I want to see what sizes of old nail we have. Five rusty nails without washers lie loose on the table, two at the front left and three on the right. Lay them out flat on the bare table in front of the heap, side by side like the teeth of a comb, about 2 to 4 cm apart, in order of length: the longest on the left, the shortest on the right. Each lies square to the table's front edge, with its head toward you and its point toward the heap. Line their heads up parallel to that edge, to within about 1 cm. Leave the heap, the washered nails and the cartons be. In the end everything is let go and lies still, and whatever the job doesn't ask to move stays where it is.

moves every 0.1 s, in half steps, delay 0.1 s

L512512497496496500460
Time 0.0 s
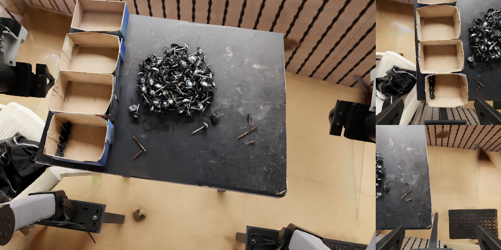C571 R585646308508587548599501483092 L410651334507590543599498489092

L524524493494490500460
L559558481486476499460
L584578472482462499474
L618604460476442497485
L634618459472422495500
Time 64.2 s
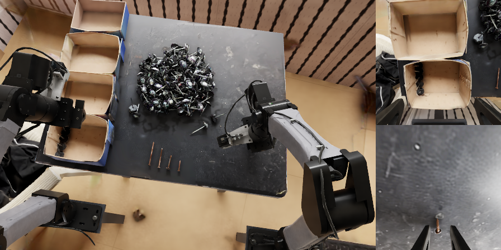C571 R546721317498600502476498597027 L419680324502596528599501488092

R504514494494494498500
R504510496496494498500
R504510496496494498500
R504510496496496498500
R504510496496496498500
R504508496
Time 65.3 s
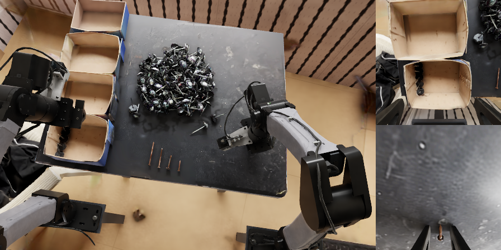C571 R546722316498600500474500596009 L419680324502596528599501488092

R502502498498500500491
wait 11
R504494498
R502486498
R502462498
R504440498
R502414500
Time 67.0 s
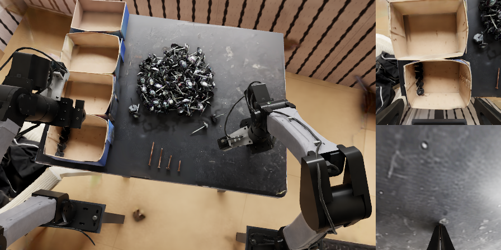C571 R547721316499600498473502596002 L419680324502596528599501488092

R500398500502504500499
R486404491502518500499
R475420481500534500499
R452444468498562500499
R428460460496586500499
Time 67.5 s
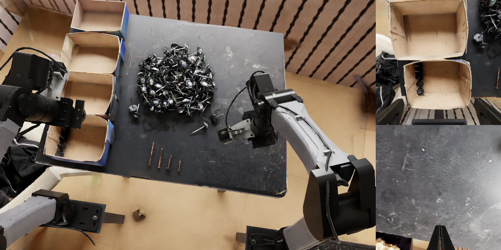C571 R544710316499600498484501599002 L419680324502596528599501488092

R404464457500616502499
R392466458502638504499
R386468458504654504499
R382472460504664506499
R378480462506672506499
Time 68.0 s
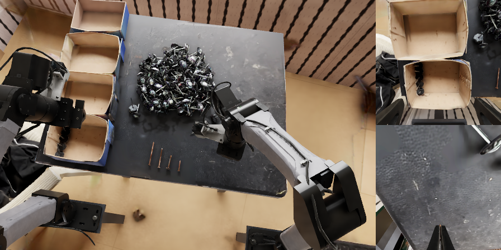C571 R524709306499600498550503587002 L419680324502596528599501488092

R370492461506678508499
R372508465506672508499
R373522472506666508499
R391526482508644508499
R408526493510620508499
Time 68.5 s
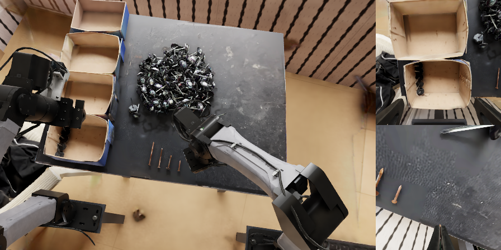C571 R505713296500600499597501523002 L419680324502596528599501488092

R438518507512586509499
R459510518512556509499
R473504523512534509499
R479504517510520504499
R485502511508512502499
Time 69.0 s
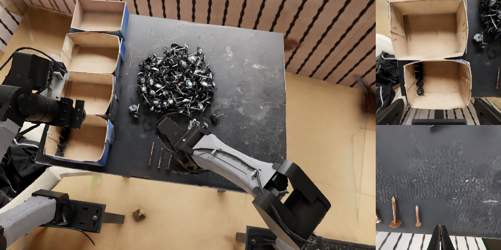C571 R498717296497600502599504489002 L419680324502596528599501488092

R490502507506508500499
R492500506506506500499
R494498506506504500499
R494498506506504500499
R494498504
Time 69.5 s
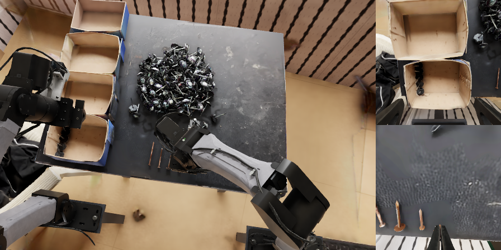C571 R498718296496600503599504487002 L419680324502596528599501488092

R496498504
hold
R502498506
R502500504
hold
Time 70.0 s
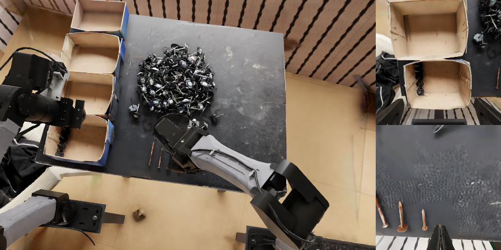C571 R497718297496600505599505485002 L419680324502596528599501488092

hold
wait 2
R502504498498498498499
R502508496
R504514494494498496499
R506520494494498494499
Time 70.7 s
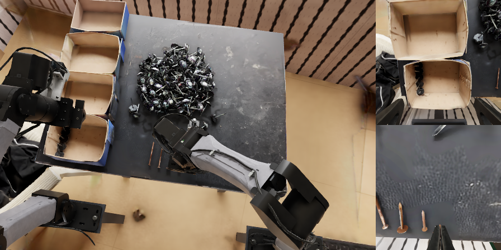C571 R497718297497600505599504485002 L419680324502596528599501488092

R506522494492498494499
R506518494494498494499
R504512496496498496499
R502506496
R502504498
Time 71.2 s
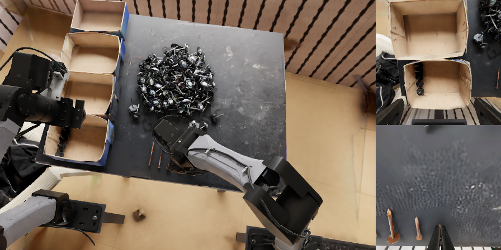C571 R498721296500600502599501485002 L419680324502596528599501488092

R502504498
R502504498
R502504498
R502504498
hold
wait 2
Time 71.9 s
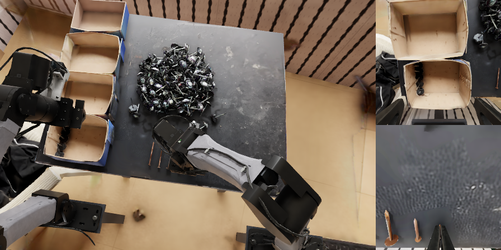C571 R498722296500600502599500485002 L419680324502596528599501488092

R500498498498500500516
R500498498498500500516
R500498498498500500512
hold
hold
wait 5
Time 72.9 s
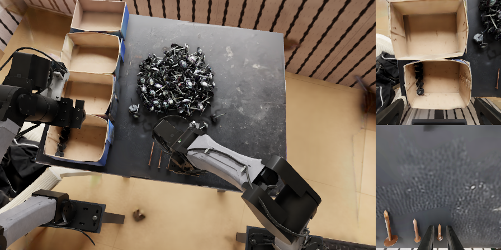C571 R498722296501600502599500485017 L419680324502596528599501488092

hold
hold
R496498502
R496498502
hold
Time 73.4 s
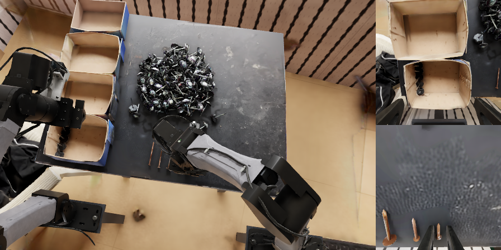C571 R498722296501600501599499485017 L419680324502596528599501488092

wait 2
R500492502
R500484502
R500460500
R500438500
R504418498
R510406499
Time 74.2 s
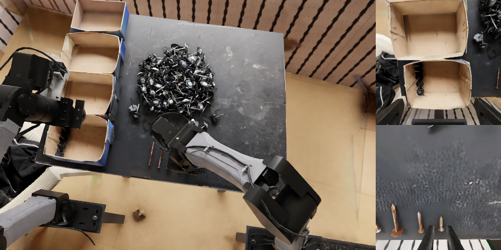C571 R497717296501600500599499486017 L419680324502596528599501488092

R532408498502500502540
R552416499502500502540
R588428502500500500540
R616434508500500500536
R640438505500498498526
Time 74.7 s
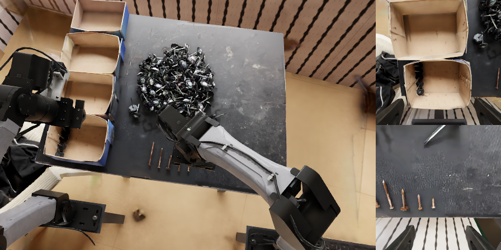C571 R506702299499600502599501484084 L419680324502596528599501488092

R652442500498496498508
R634448495498492498500
R617456492496490498500
R581472486496488496500
R559484483496490496500
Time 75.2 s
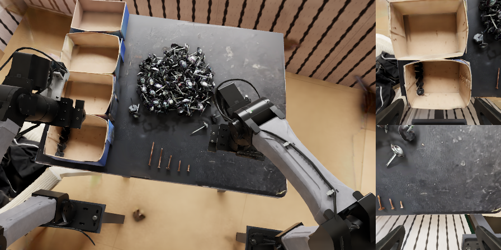C571 R531692303499600502598501482092 L419680324502596528599501488092

R533490484498492498500
R521492485
R513494487
R511494487
R511494489
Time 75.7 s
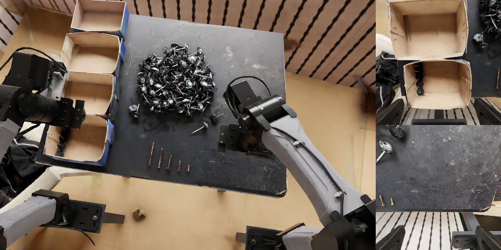C571 R534691302500600500599500486092 L419680324502596528599501488092

R511494489
R508496490
R506500494
R502502496
hold
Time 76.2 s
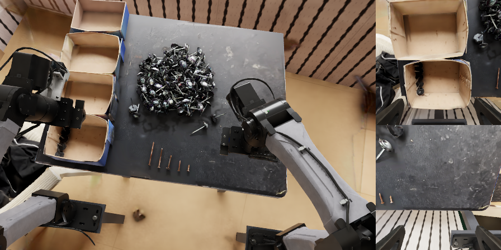C571 R535691300500600501599500486092 L419680324502596528599501488092

hold
hold
hold
hold
hold
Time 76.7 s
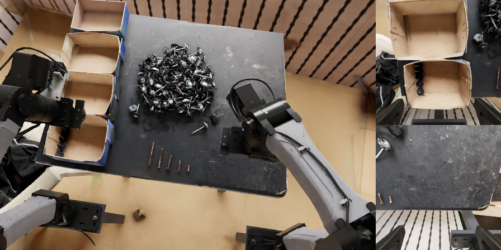C571 R535691300500600501599500486092 L419680324502596528599501488092

hold
hold
hold
hold
hold
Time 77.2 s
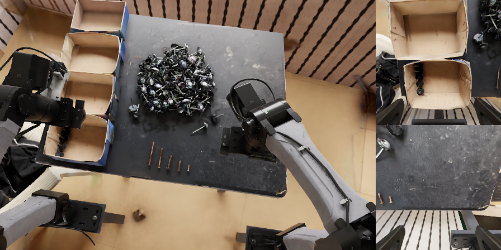C571 R535691300500600501599500486092 L419680324502596528599501488092

hold
hold
hold
hold
hold
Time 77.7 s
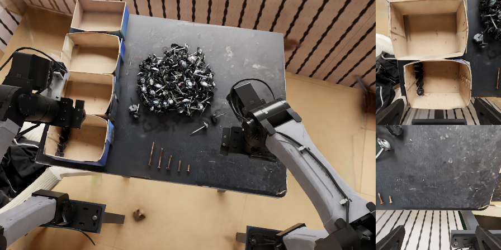C571 R535691300500600501599500486092 L419680324502596528599501488092

done
